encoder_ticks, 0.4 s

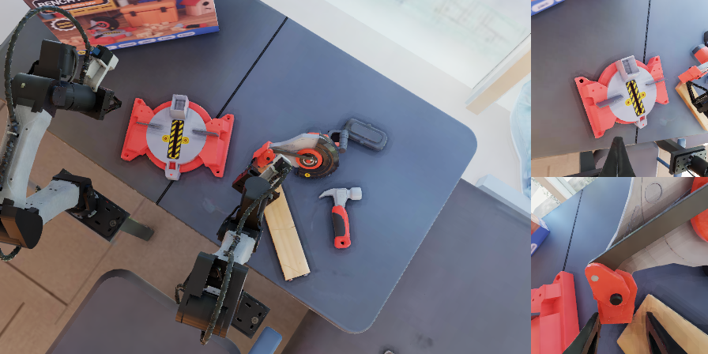R joints 15 82 15 31 -7 29, 315 -106 44, 75 32 -58, 2 -89 -46, 44. L joints 22 63 62 -71 26 7, 229 222 201, 42 -31 -86, 10 -92 38, 0. Camera 75 -276 1355, 17 11 -98, 55 -83 0
2218,2984,2222,2403,1970,2382,44,2303,2770,2756,1239,2348,2131,0

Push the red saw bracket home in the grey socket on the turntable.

2221,3042,2244,2472,1966,2378,45,2303,2770,2756,1239,2348,2131,0
